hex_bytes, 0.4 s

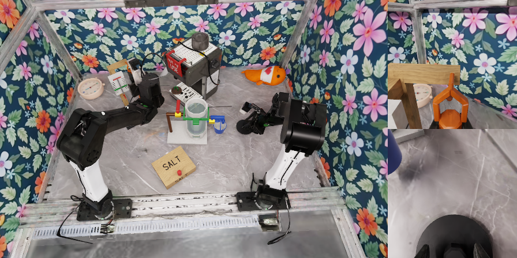R 233 838 542, -61 73 30, 43 -1 90, 39. L -255 610 641, -62 0 79, 79 1 62, 17. Camera 875, -1 85 53, 100 1 0

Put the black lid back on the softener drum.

7F67FD80280B7FB80699781F7F48627FB8027C4FFF
